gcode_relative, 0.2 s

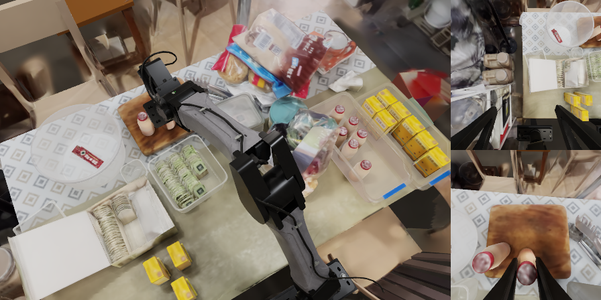R 574 -141 98, 58 4 -82, 8 -100 1, 29. L 280 291 306, 47 1 -88, 1 -100 -1, 92. Camera 76 -56 828, 38 -21 -90, -48 -88 0

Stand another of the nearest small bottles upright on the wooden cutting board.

T1 G91 G1 X0.6 Y0.1 Z-0.2 A0.0 B0.0 C-0.2 S19.1
